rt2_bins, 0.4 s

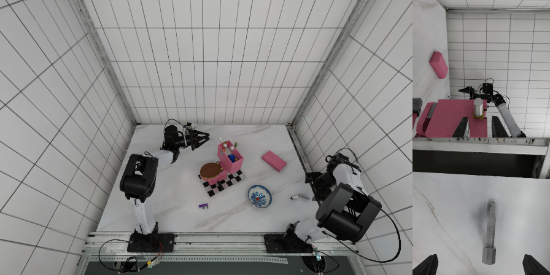R 212 -453 87, 7 3 -100, -100 -2 -7, 86. L 436 57 229, 26 -97 -1, 1 0 100, 23. Camera -119 57 882, 64 1 -76, 0 -100 0

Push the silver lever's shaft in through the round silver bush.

0 128 126 127 129 130 125 19 128 128 128 128 128 128 194
